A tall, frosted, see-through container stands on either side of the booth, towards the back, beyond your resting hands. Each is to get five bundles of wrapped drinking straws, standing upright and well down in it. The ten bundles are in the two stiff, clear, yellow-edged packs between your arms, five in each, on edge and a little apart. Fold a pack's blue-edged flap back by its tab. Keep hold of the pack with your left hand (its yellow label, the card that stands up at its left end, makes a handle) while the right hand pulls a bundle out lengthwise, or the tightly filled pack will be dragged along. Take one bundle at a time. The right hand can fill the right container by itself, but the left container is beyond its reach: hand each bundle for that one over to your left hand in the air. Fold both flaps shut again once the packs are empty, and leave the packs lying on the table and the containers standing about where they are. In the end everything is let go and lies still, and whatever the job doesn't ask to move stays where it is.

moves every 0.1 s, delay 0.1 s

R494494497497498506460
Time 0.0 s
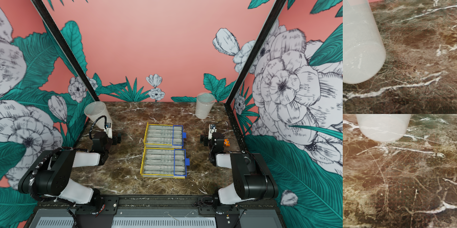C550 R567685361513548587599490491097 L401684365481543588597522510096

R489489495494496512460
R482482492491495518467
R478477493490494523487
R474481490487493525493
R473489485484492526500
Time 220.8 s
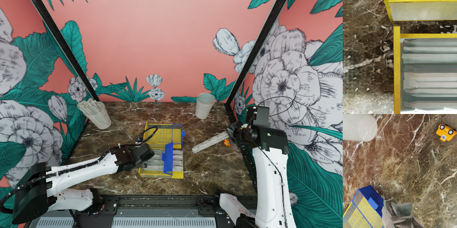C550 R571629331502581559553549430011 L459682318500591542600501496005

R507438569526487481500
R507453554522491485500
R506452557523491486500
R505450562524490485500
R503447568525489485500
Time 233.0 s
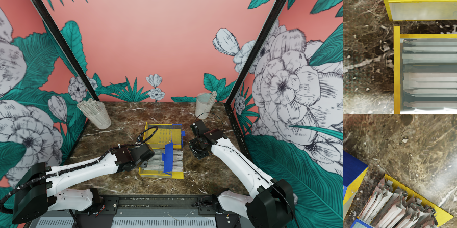C550 R530671321483597517541523412022 L459682318500591542600501496005

R486514467482511507500
R486514469483510506500
R487514470483508505500
R490512472485507504500
R493510475487505502500
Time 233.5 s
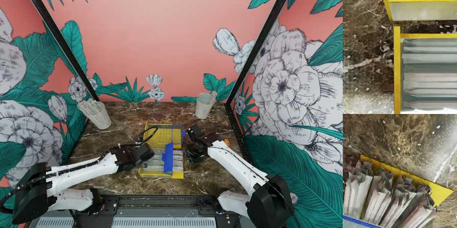C550 R523676314473596506528514405022 L459682318500591542600501496005

R496508476488504501500
R497507478489503500500
R498508478489502500500
R499508477489502500500
R499508477489502499500
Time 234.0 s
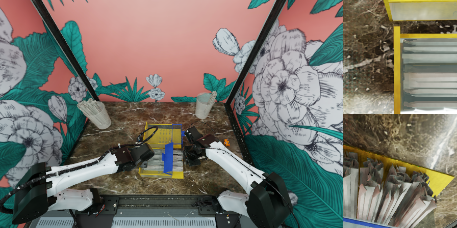C550 R518678311467594501521508403022 L459682318500591542600501496005

R501506479490501499500
R503505481492500498500
R506504482493499497500
R507504483493499496500
R507503483493499496500
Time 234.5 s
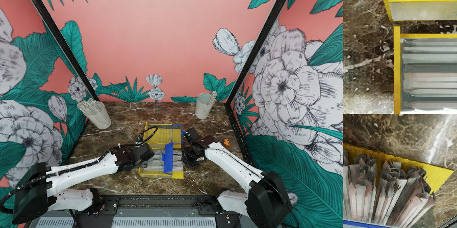C550 R517679310465594499518506402022 L459682318500591542600501496005

R507503483493499496500
R507503483494498496500
R507503485494499496500
R506502489496499497500
R504501494
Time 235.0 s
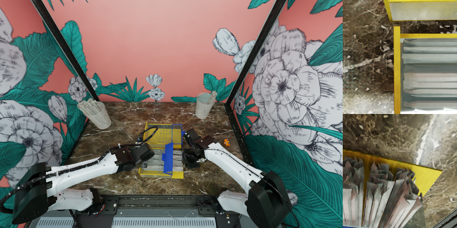C550 R518680307467594495520502402022 L459682318500591542600501496005

R502500497
hold
hold
hold
hold
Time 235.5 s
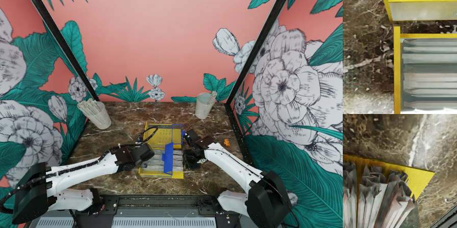C550 R518680306468594493520500402022 L459682318500591542600501496005

hold
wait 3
R502501501500503506500
R504502502500505512500
R503503501499506516500
R499502503499505518500
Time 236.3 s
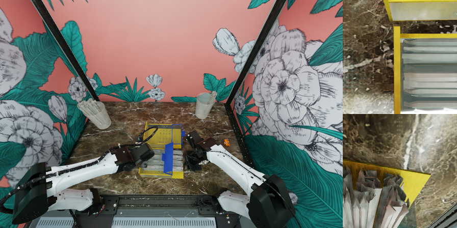C550 R521681304462592494514499401022 L459682318500591542600501496005

R489505504500502513500
R483508504500500508500
R479515505501499506500
R478520505500500505500
R480522505499501504500
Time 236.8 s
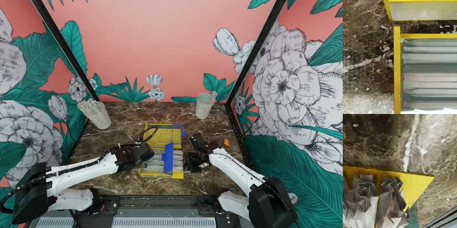C550 R518687303455589493514499401022 L459682318500591542600501496005

R481518507500502504500
R484514506500501504500
R487512505500502503500
R489510504500501503500
R490510503
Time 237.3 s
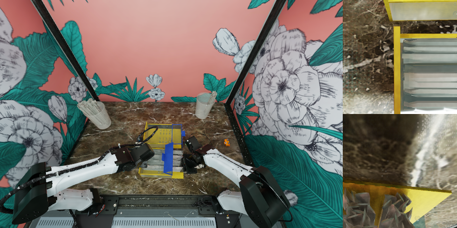C550 R513692305453588494513500401022 L459682318500591542600501496005

R491510502
R492510502
R493507502
R495504501
R496502501499501501495
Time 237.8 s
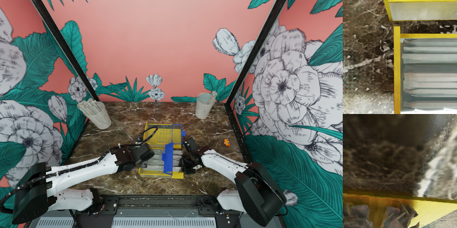C550 R512695305453588494513500401022 L459682318500591542600501496005

R497502501499501501495
R497502501499501501495
R497502501499500501495
R497502501499500501495
R498501501499500501495
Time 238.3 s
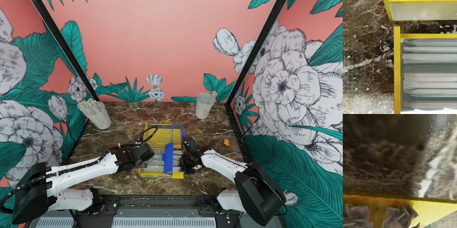C550 R512695305452588494512500401015 L459682318500591542600501496005

R498501501499500501495
R498500500500500501495
R498500500500500501495
R498500500500500501507
hold
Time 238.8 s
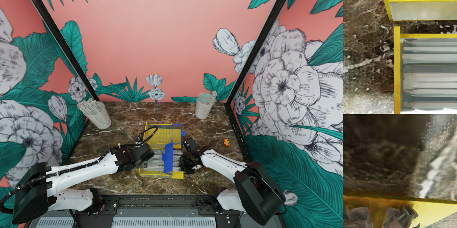C550 R511695305452588494512500401012 L459682318500591542600501496005

R500499500500499499500
R501497500500499497500
R501497500
R501497500
R501497500
R501497500
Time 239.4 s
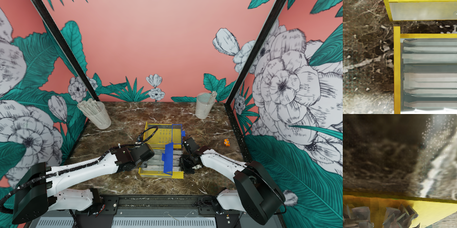C550 R511695305453588494512500401012 L459682318500591542600501496005

R501498500
R502498500
R502499500
R501499500
hold
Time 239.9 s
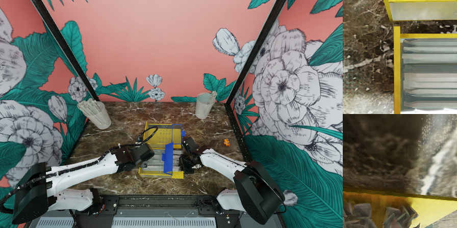C550 R511695305454589494512500401012 L459682318500591542600501496005

hold
R508500499500502500500
R516501498500504499500
R528500497500507498500
R538500495500510497500
R548502492498513495500 L495501498499500503500
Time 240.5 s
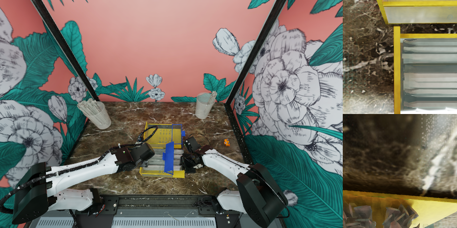C550 R514693307452588497509502400012 L461681318503590543600498496005

R555505488496514493500 L491503496498500505500
R546510486495511492500 L488505495497500506500
R549511485494507491500 L485506494497500507500
R554511487495504490500 L483506494497500508500
R549510488495503491500 L483506495497500508500
